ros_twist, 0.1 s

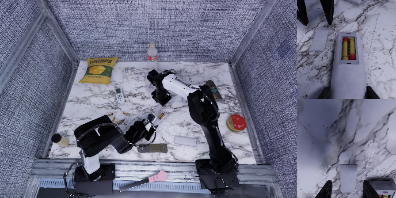R 371 -56 36, 0 2 -100, -73 -68 -1, 41. L 242 -1 13, 59 -63 -51, -73 -68 0, 44. Camera -100 20 882, 51 0 -86, -5 -100 -3

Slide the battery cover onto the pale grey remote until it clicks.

right_twist: {linear: {x: 0.000, y: -0.001, z: 0.003}, angular: {x: 0.00, y: 0.00, z: 0.00}}
right_gripper: {position: 0.042}
left_twist: {linear: {x: 0.000, y: 0.000, z: 0.000}, angular: {x: 0.00, y: 0.00, z: 0.00}}
left_gripper: {position: 0.020}
